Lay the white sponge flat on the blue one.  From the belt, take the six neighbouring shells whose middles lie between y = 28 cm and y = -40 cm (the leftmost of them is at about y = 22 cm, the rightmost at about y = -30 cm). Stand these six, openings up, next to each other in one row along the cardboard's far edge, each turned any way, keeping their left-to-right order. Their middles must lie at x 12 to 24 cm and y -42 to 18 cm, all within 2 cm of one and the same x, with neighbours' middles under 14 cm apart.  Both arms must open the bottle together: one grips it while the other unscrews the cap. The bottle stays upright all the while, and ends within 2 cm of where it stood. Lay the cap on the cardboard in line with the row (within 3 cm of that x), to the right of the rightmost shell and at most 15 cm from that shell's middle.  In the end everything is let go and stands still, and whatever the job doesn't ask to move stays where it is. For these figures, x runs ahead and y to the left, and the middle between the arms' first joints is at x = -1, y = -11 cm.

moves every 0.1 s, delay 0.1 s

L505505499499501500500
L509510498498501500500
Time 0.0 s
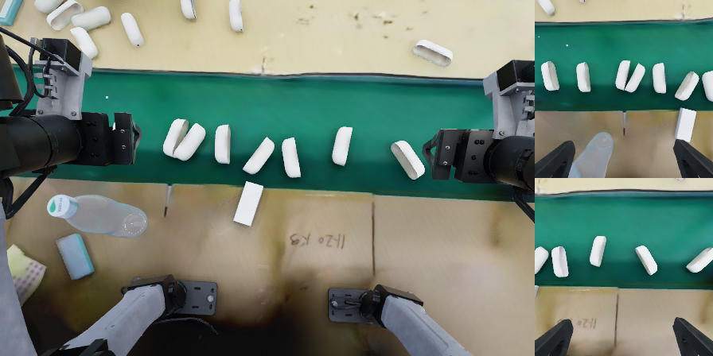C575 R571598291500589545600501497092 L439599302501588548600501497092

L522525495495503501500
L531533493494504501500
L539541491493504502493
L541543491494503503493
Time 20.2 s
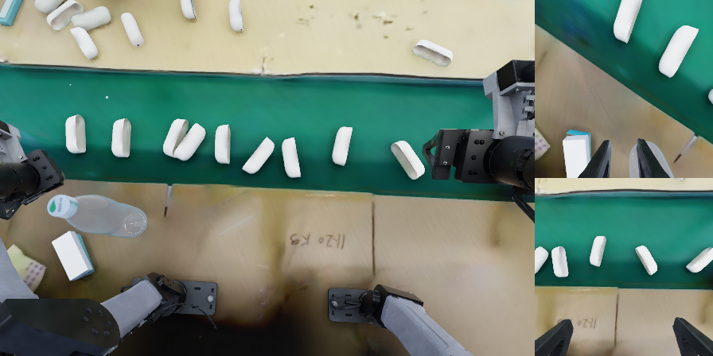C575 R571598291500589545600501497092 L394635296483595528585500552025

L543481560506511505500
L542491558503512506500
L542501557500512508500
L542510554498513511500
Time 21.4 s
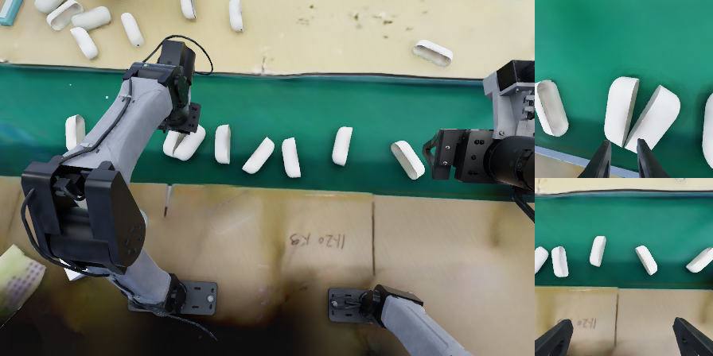C575 R571598291500589545600501497092 L444660333472594517595530490025

L494508518500511511500
L494499515503507508500
L494496512503505506500
L496496509502503504500
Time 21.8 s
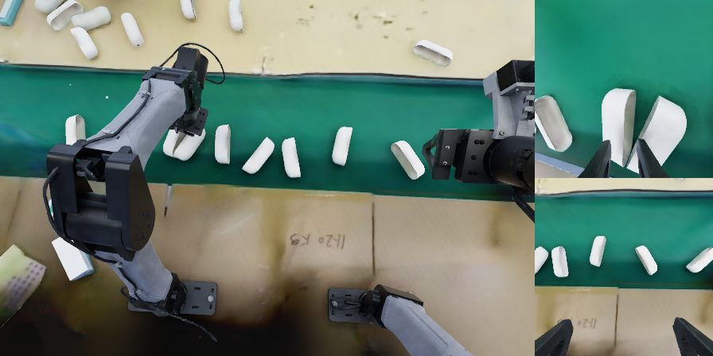C575 R571598291500589545600501497092 L444665336466592517591537480025

L496496507502502503500
L497497506501502503500
L497497506501502503500
L497497505
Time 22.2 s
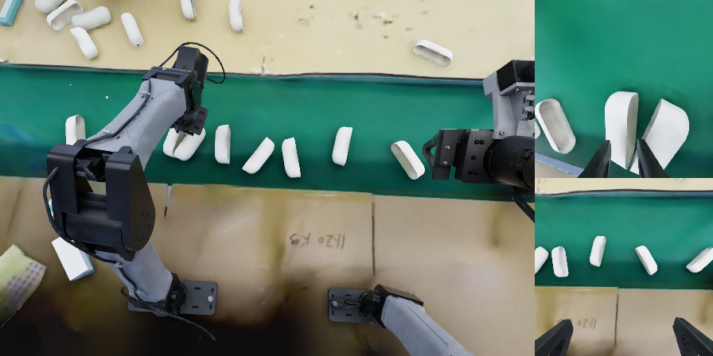C575 R571598291500589545600501497092 L443664337464592518590539479025

L498497505
L499496505
L500496505
L500498503
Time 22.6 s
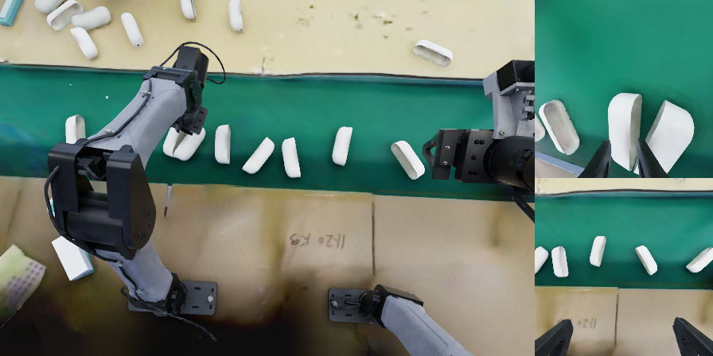C575 R571598291500589545600501497092 L443664337463591519589541478025

hold
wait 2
L498505499
L496510499
L492518499500501499500
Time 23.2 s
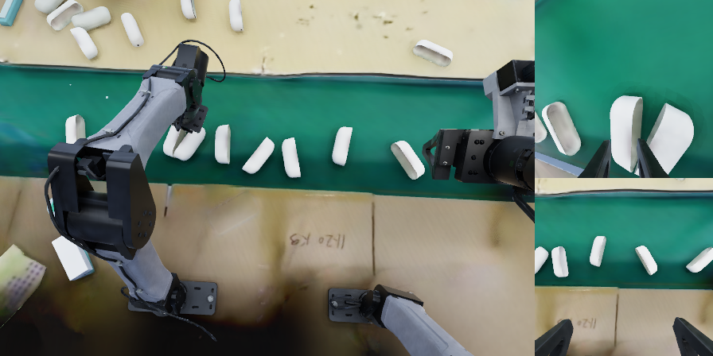C575 R571598291500589545600501497092 L443664338463591520589541479025

L488527497
L486532495
L485532497
L489523498
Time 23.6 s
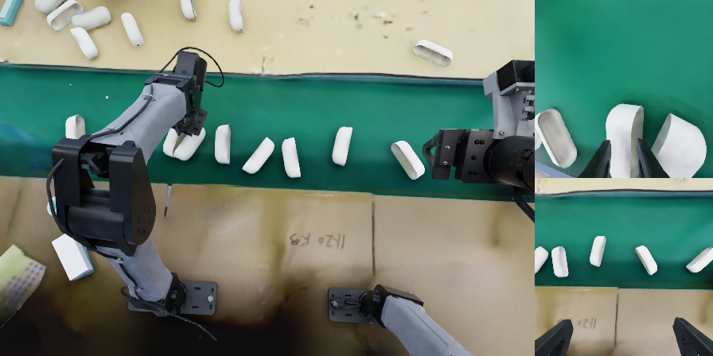C575 R571598291500589545600501497092 L441670339463590521588542477025

L494514498
L497509496
L498509494
L498509492
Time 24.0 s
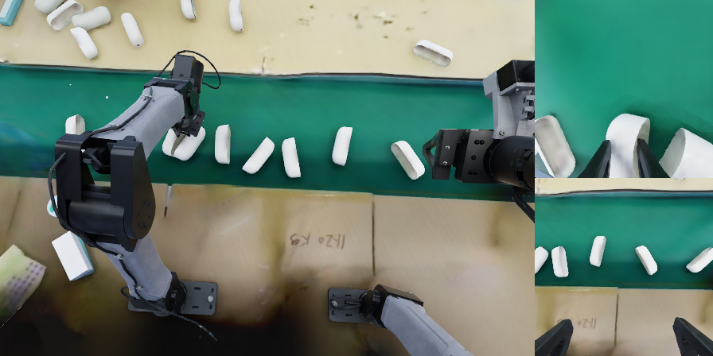C575 R571598291500589545600501497092 L439672340462590523588542478025

L498509492497499498500
L495509492497499498491
L492508493497499498491
L489507494497500498485
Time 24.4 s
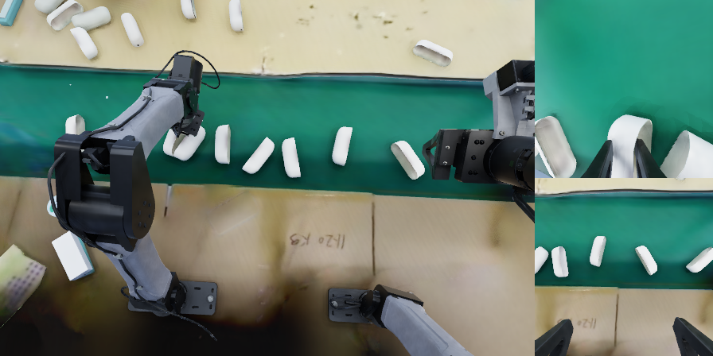C575 R571598291500589545600501497092 L438672341462590523588543479020

L489506494497501498489
L493506495497501497488
L496504497497501498500
L498495497498501498500
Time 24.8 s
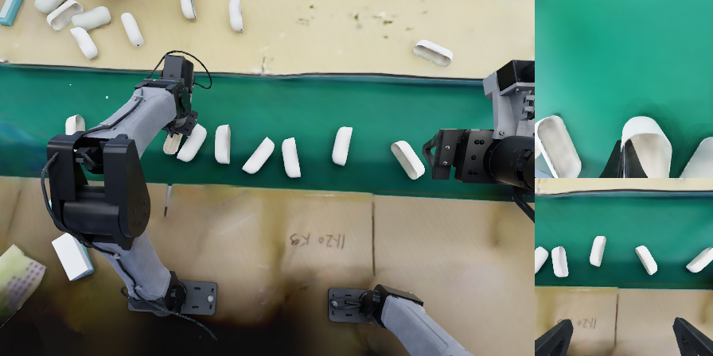C575 R571598291500589545600501497092 L434673341462590522588543478002

L498487497498500498500
L498471497
L498454498
L499449499
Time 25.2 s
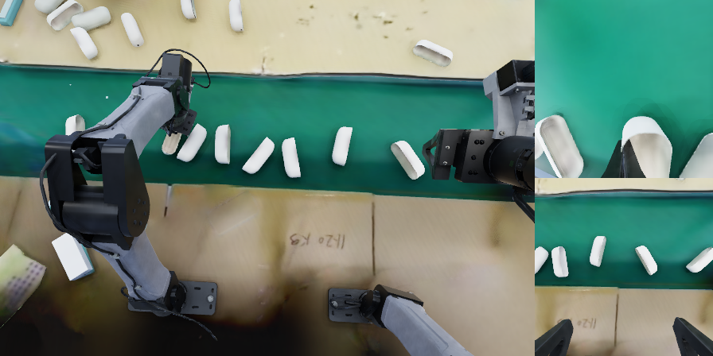C575 R571598291500589545600501497092 L434671341462590521588542477001

L500450497
L500461493
L500468493
L500473494
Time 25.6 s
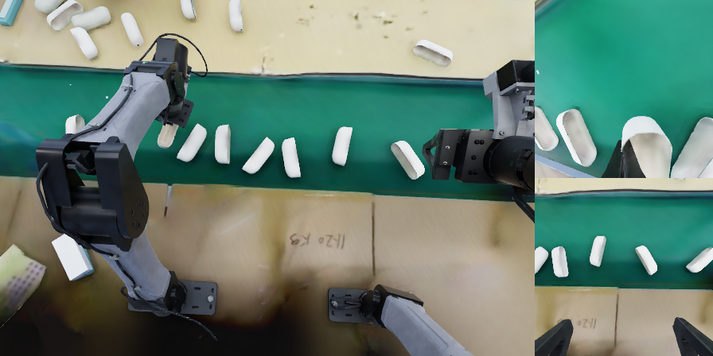C575 R571598291500589545600501497092 L434664341462591519588541477001

L500475496
L500474499503500498500
L500474499504500498500
L500476500504500499500
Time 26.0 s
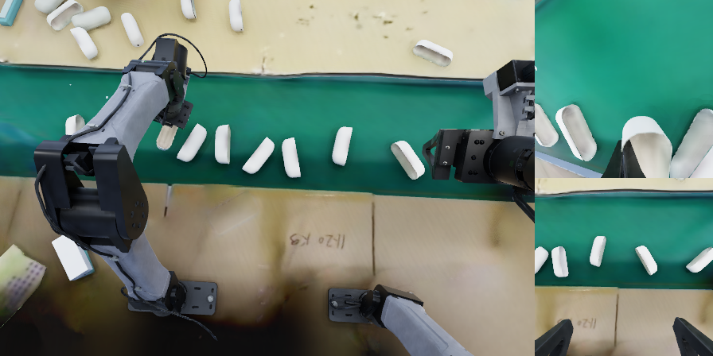C575 R571598291500589545600501497092 L434662340463591518588541476001

L500484500503500499500
L500494500
L500503499
L500505499
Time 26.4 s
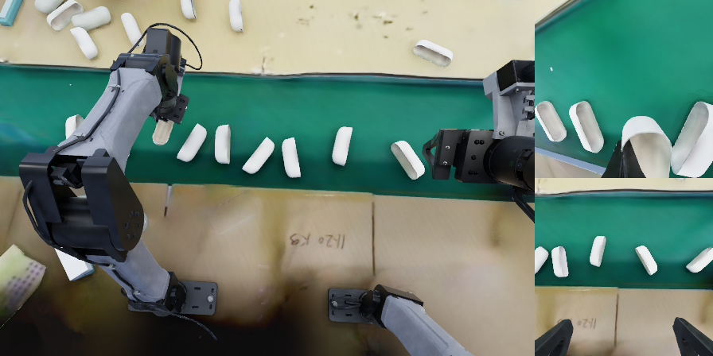C575 R571598291500589545600501497092 L434656341464591522589541478000

L500504500
L500504500
L500504500
L500504500
L500504500
L500504500
L500504500
L500504500
L500504499
L500504499
L500504499
L500504499
L500503499
L500503499
L504503490499499498500
L508503481499498496500
L517502458499496490500
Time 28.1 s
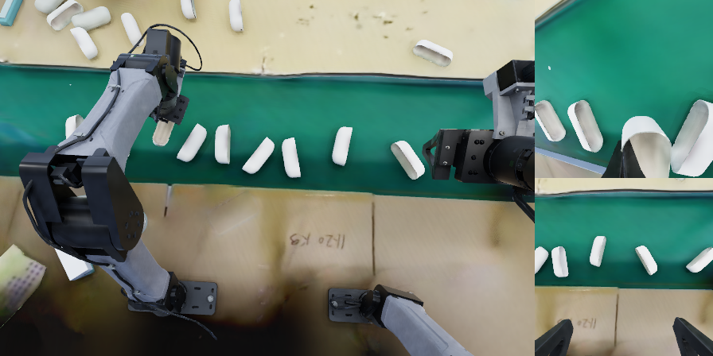C575 R571598291500589545600501497092 L434658339464591520589540477000

L526494442501493485500
L534481434505491481500
L538476434508489479500
L542482431506489477500
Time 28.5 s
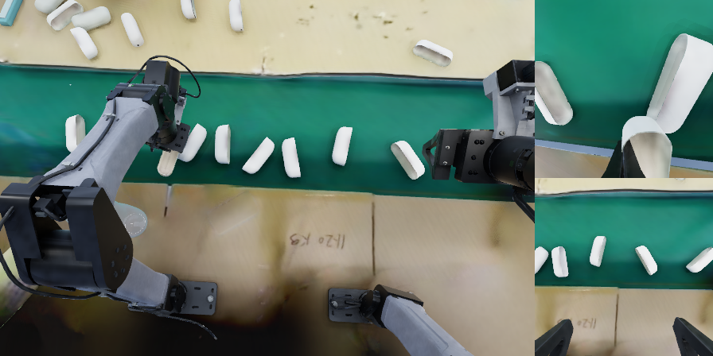C575 R571598291500589545600501497092 L438660319475596512594527480000

L543489426503489476500
L540497431501490478500
L536502437500490480500
L527514458500493485500
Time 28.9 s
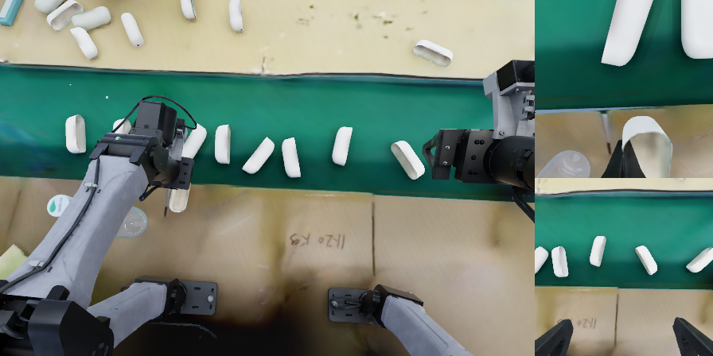C575 R571598291500589545600501497092 L448658297493599513599509489001

L519524475500494489500
L513527490501496493500
L510524502504497495500
L509515509507498496500
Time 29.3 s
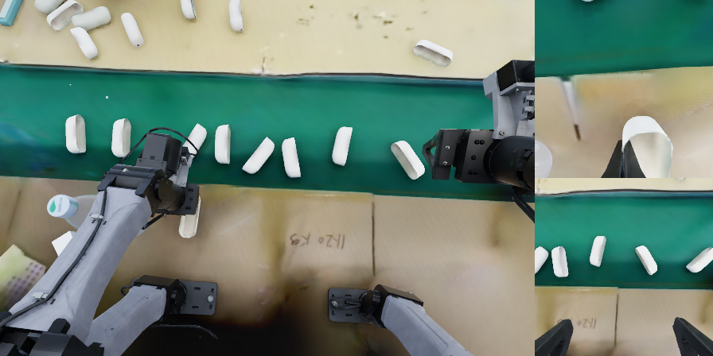C575 R571598291500589545600501497092 L452666285500600507600500494001

L508511510506499497500
L507505509506499497500
L507502508505499497500
L506501506504499497500
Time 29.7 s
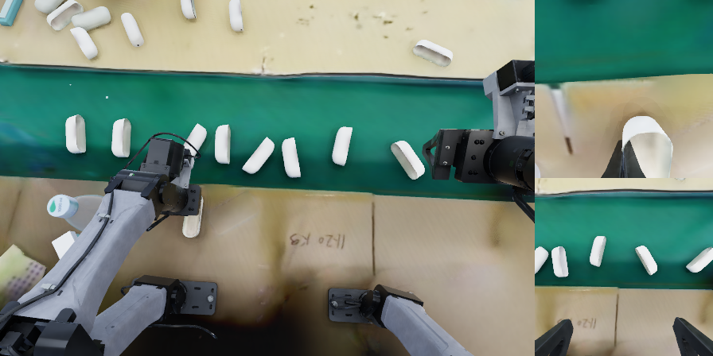C575 R571598291500589545600501497092 L452669285501600509600500494001

L506501506504499497500
L506501506504499497500
L507501506504499497500
L506501506504499498500
L506501506504499498500
L506500506504500498522
L506501506504500498522
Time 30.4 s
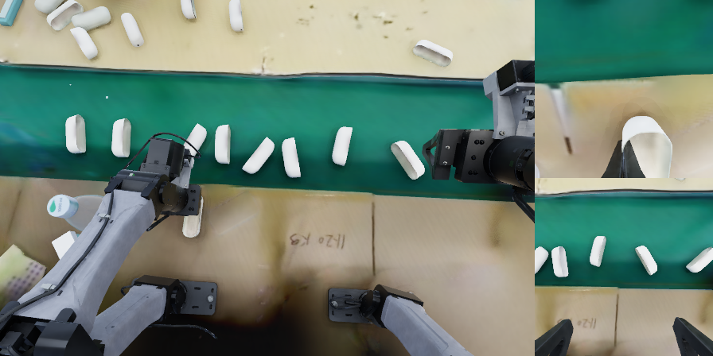C575 R571598291500589545600501497092 L452669286501600509600499495003

L506500505503500498515
L503499503
L501498501
hold
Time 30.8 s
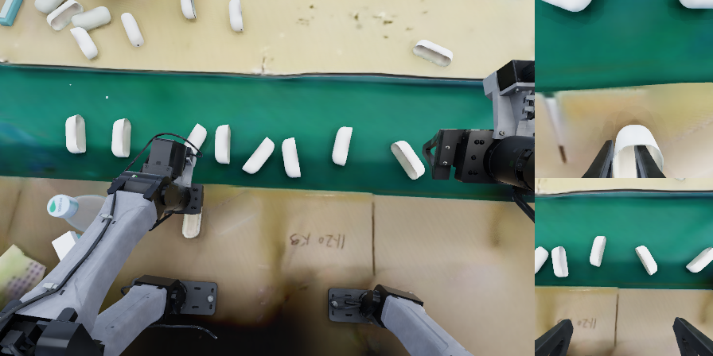C575 R571598291500589545600501497092 L454669287503599512600498495021

L500495499
L500491499
L500479499
L500467501
L499458506502501498500
L497455507503502496500
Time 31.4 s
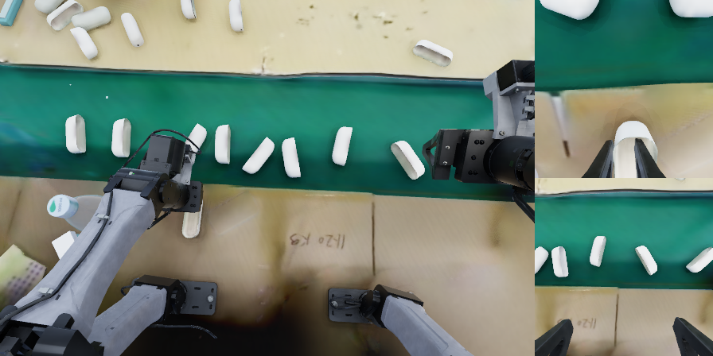C575 R571598291500589545600501497092 L454665289504599513600497495021

L492468517504504490500
L487480528506507484500
L485495546510512477500
L487505560513517472500
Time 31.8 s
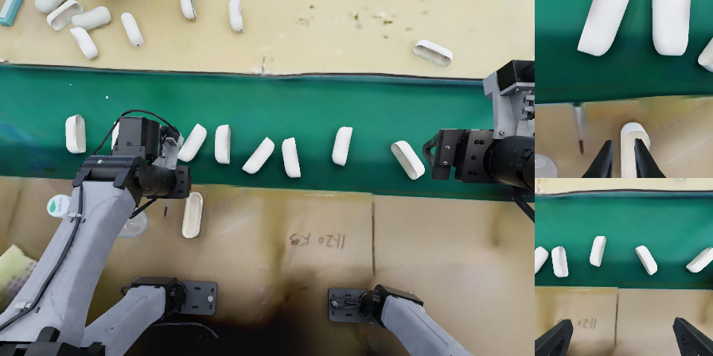C575 R571598291500589545600501497092 L451657296514597518599486496021

L488508573520519469506
L489503582526520467506
L491498579528519469505
L492495574528518470500
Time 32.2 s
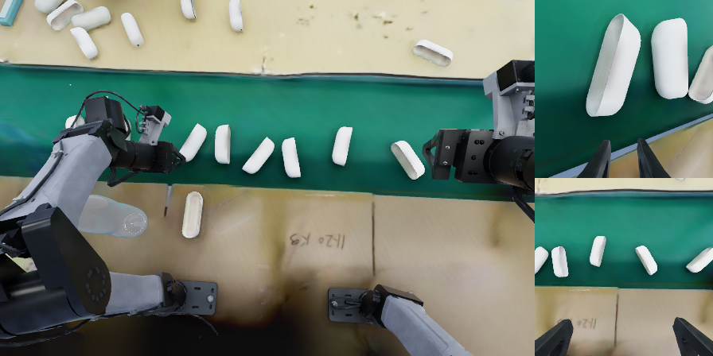C575 R571598291500589545600501497092 L446663315545586522589457486027

L496492555523515476500
L498491539519512481500
L500489520513508488500
L501489510509505492500
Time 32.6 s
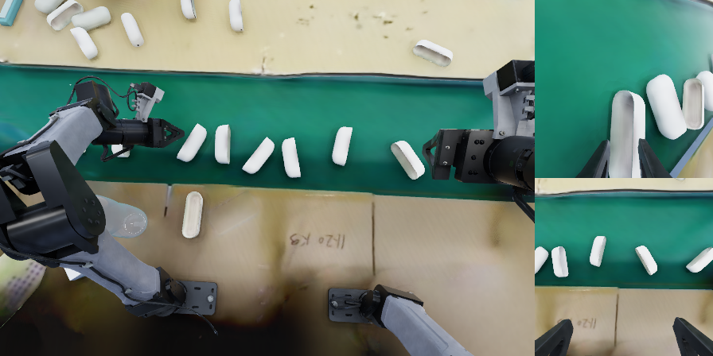C575 R571598291500589545600501497092 L445664332566569530575443468028

L500492503505503495500
L499494502504502496500
L498495502503502497500
L497496502503502497500
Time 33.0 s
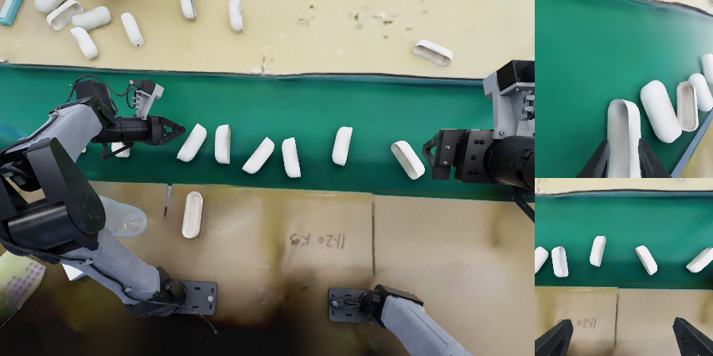C575 R571598291500589545600501497092 L446662333569566531572442463028

L497497501
hold
L501501497
L502501498
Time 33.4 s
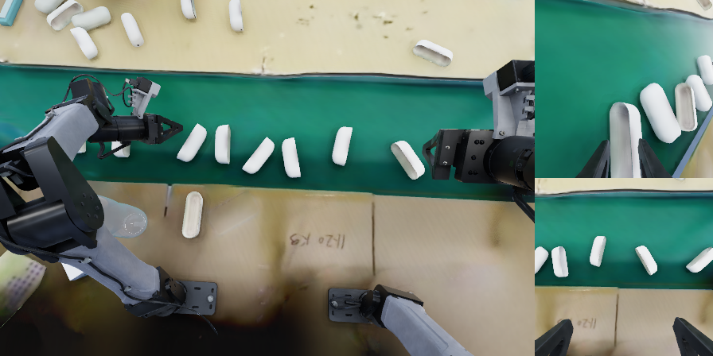C575 R571598291500589545600501497092 L445661334570563532571442460028

hold
hold
hold
hold
